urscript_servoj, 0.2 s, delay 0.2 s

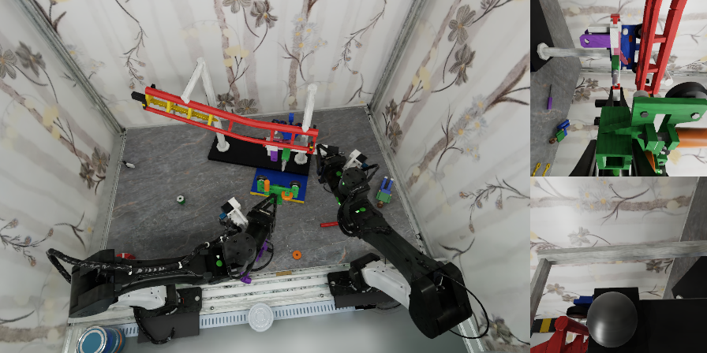R joints 18 56 29 27 5 93, 348 -206 271, 97 22 -4, -4 3 -100, 19. L joints -81 75 41 31 -49 -94, 189 -44 280, 85 -52 -3, 3 -1 100, 29. Camera -129 -4 961, 50 -3 -86, -10 -99 -2
servoj([0.3124, 0.9728, 0.5003, 0.4637, 0.0835, 1.6170]) # right
rq_move(204) # right
servoj([-1.4086, 1.3139, 0.7235, 0.5411, -0.8579, -1.6419]) # left
rq_move(179) # left

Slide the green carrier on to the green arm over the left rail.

servoj([0.3121, 0.9495, 0.5329, 0.4513, 0.0922, 1.6072]) # right
rq_move(245) # right
servoj([-1.4061, 1.3120, 0.7223, 0.5668, -0.8473, -1.6350]) # left
rq_move(215) # left
